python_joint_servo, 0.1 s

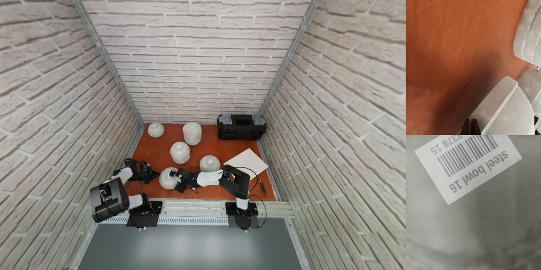R joints 69 107 56 -2 0 -3, 159 112 26, 20 57 -79, 95 -32 1, 93. L joints 27 74 28 -44 47 -16, 198 265 49, 33 -66 -68, 54 -46 71, 1. Camera -112 -50 877, 64 0 -77, 1 -100 1
right.servo_j([1.211, 1.863, 0.984, -0.031, -0.006, -0.051])
right.gripper.move(0.093)
left.servo_j([0.466, 1.286, 0.484, -0.765, 0.827, -0.277])
left.gripper.move(0.001)

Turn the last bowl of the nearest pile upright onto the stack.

right.servo_j([1.206, 1.790, 0.927, 0.137, -0.034, -0.090])
left.servo_j([0.426, 1.203, 0.490, -1.011, 0.877, -0.358])
